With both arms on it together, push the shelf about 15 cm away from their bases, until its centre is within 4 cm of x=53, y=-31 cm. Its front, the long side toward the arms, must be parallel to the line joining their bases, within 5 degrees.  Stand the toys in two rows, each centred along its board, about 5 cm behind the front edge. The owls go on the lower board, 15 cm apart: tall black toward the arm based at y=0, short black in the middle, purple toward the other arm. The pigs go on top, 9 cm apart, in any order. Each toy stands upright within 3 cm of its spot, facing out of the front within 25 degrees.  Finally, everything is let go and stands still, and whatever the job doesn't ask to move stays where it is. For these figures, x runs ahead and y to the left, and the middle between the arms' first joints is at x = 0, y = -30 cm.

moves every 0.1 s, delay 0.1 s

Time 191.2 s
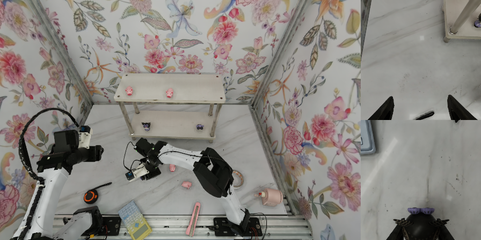C550 R459707331457590491449484585040 L408673346502577563600498499071

R476489508491503519500
R477491507491502518500
R478493508491502517500
R479496508491502517500
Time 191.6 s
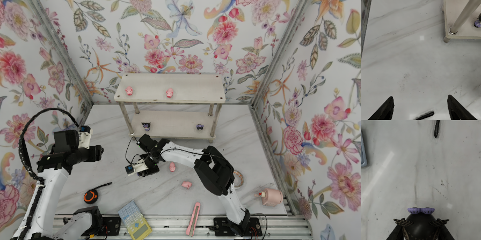C550 R456705334446583488455483587040 L408673346502577563600498499071

R480498508491502516500
R480498508491501516500
R480496509492501516500
R480495508492501516500
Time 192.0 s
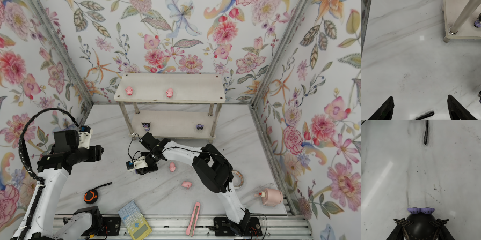C550 R453706337438577485459485590040 L408673346502577563600498499071

R481494508492501516500
R482494508492501515500
R483494508493500515500
R483494509493500515500
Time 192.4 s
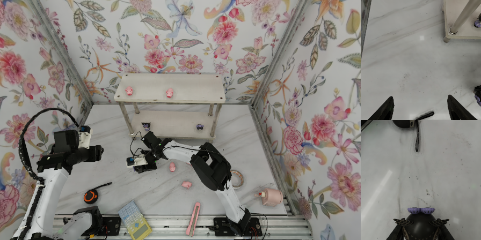C550 R450707340431570483463487592040 L408673346502577563600498499071

R483493509493500515500
R484493509493500515500
R484492509493500515500
R484490509493500515500
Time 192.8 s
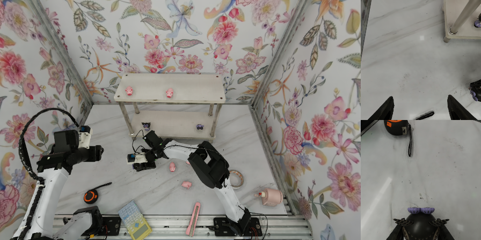C550 R448707343425564481467489594040 L408673346502577563600498499071

R485490509493500515500
R485489509494500515500
R486489510494500515500
R486488510494500515500
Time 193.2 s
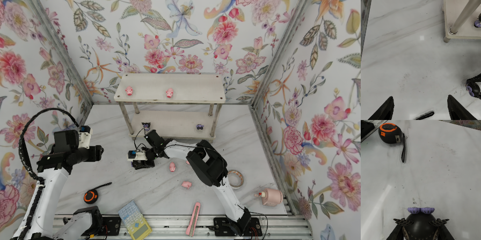C550 R445707345420557480471492595040 L408673346502577563600498499071

R487489510494499515500
R488489510494499515500
R488488510494499515500
R488486510494499515500
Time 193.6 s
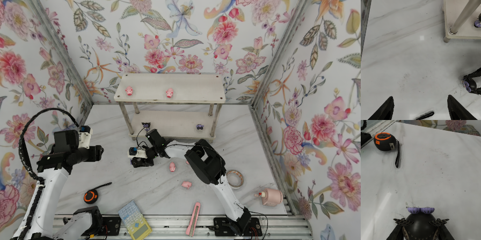C550 R444708348416550480474496596040 L408673346502577563600498499071

R489485510494498515500
R490485510495498516500
R490484511495498516500
R490483511496497516500
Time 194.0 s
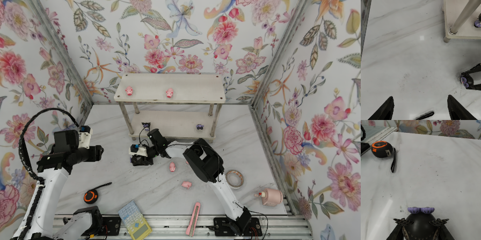C550 R442708351412542479477501597040 L408673346502577563600498499071

R491484510496497516500
R492486510496496515500
R493487510497496515500
R494488508499496513500
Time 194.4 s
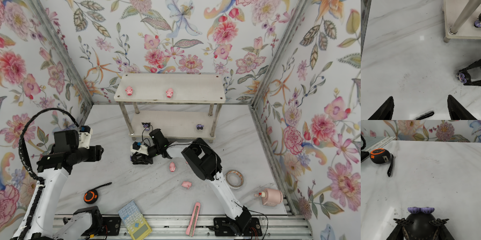C550 R441710353409535477478506597040 L408673346502577563600498499071

R494488505501496512500
R494488503502496511500
R494490502503496510500
R496493502503496508500
